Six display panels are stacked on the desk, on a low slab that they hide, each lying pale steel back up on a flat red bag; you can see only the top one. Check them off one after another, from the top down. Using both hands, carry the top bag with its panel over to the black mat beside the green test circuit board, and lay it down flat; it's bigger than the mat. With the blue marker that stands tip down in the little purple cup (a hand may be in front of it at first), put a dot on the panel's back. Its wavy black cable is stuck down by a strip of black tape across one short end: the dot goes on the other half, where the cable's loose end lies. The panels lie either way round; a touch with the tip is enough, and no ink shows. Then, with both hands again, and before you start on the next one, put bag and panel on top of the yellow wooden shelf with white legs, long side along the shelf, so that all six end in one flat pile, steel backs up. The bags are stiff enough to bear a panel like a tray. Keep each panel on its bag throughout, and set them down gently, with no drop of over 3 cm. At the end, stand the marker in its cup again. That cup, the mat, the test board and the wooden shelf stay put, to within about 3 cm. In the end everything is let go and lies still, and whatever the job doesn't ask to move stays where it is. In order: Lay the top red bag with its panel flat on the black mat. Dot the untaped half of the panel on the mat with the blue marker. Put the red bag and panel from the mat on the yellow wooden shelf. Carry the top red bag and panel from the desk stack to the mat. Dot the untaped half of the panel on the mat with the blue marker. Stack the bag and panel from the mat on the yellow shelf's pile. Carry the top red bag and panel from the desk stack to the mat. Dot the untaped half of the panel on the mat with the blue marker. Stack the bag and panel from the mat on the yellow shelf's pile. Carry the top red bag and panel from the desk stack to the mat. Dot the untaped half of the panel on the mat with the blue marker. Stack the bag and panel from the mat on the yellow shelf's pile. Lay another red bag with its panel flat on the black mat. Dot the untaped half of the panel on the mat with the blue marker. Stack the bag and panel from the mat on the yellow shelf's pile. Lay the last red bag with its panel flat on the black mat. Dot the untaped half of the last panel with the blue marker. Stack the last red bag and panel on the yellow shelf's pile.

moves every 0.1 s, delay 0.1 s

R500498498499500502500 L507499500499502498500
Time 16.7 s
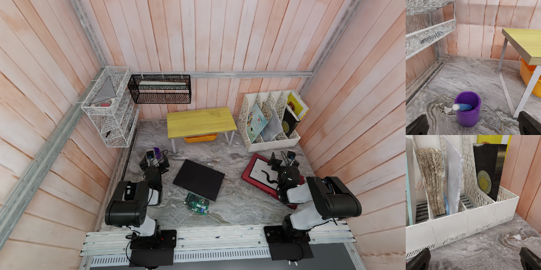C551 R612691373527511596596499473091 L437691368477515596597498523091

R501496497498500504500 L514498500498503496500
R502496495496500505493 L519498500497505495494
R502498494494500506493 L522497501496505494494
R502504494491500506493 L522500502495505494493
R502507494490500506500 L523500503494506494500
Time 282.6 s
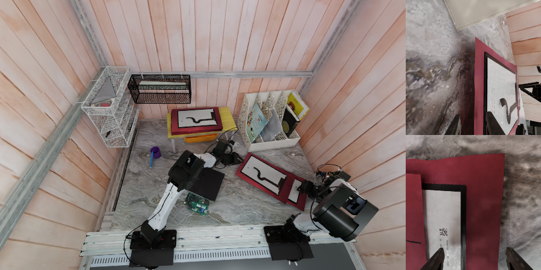C551 R637718329494595530585521451063 L561717374588546508546416470026

R499500501
hold
R498500502
R498500501
hold
hold
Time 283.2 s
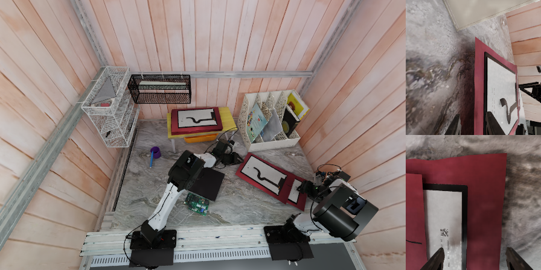C551 R637718329493595530585521451063 L561717374588546508546416471026

hold
hold
R500500500 L503501499500500501495
R500499501 L506502497500499501495
R499499502 L509501496500500501494
R499499502 L512499494
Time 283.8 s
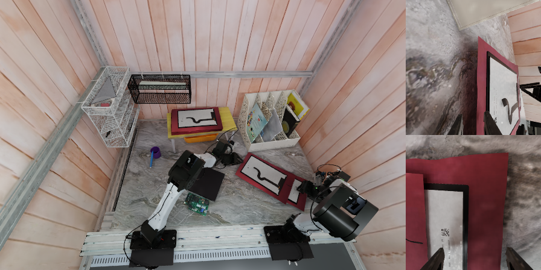C551 R637718329493595531585522451063 L561718374588547508547417472020

L511498495
L510496495
L508496497501500499495
L507496498502500499495
L506496499502500499494
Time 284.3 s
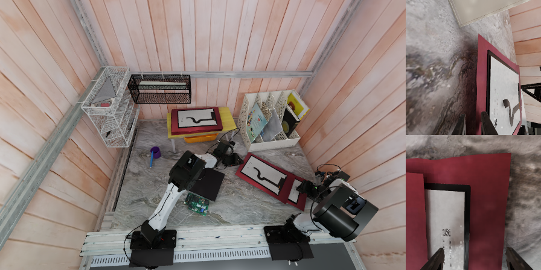C551 R636718329493595531585522452063 L562719373588547508548417472014

L506496499502500499495
L505497499501500499495
L504497499501500499495
L504497499501501499495
L504497499501501499495
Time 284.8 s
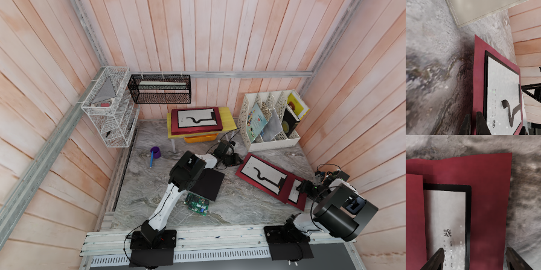C551 R636718329493595531585522451063 L563718373588547508547417471005

L503497499
L502498499
hold
hold
R499500501500502500500 L501499500500500500507
R496500502500504500500
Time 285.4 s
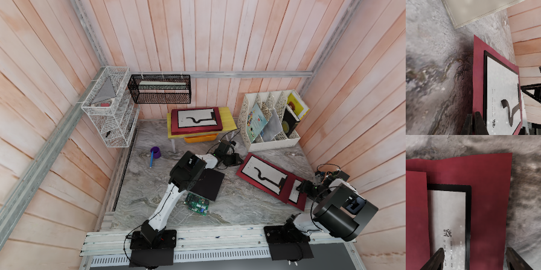C551 R636718329493595531584522451063 L563718373588547509547417471004

R491500502500505500500
R487500502500505500500
R483499502501505501500
R480499504502504502500
R479500503502504503500
